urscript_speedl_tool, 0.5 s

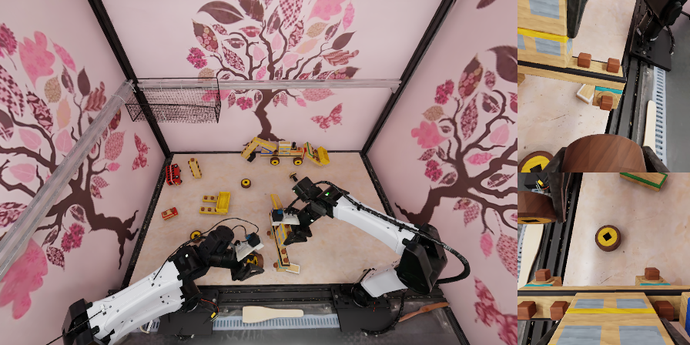R 94 723 306, -59 78 -21, -15 15 98, 63. L -5 733 209, 82 57 4, 25 -29 -92, 51. Camera 887, 0 77 63, 100 0 0

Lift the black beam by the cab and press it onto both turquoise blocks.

speedl(in_tool([-0.001, 0.000, 0.001, 0.00, 0.00, 0.01]), a=5) # right
rq_move(118) # right
speedl(in_tool([-0.017, 0.029, 0.033, 0.02, -0.13, 0.18]), a=5) # left
rq_move(152) # left
